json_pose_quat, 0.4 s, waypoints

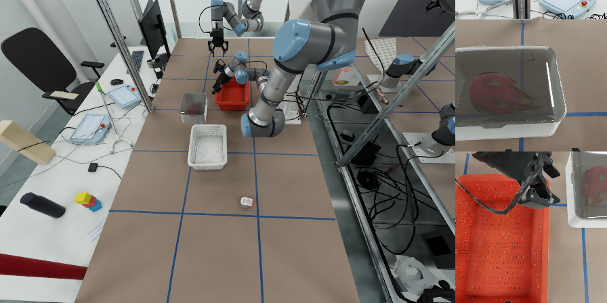R 458 -241 297, 1 25 -97, 100 -1 0, 70. L 489 -34 163, 62 -2 -79, -2 -100 0, 60. Camera 337 1120 1022, 3 -58 -81, -100 -3 -2
{"right": {"position": [0.458, -0.241, 0.297], "rotation": [0.088, -0.705, -0.698, -0.091], "gripper": 0.070}, "left": {"position": [0.489, -0.034, 0.163], "rotation": [0.004, 0.945, -0.011, 0.327], "gripper": 0.060}}

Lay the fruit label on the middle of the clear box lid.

{"right": {"position": [0.467, -0.239, 0.292], "rotation": [0.095, -0.705, -0.696, -0.098]}, "left": {"position": [0.478, 0.002, 0.162], "rotation": [0.000, 0.949, -0.016, 0.314]}}
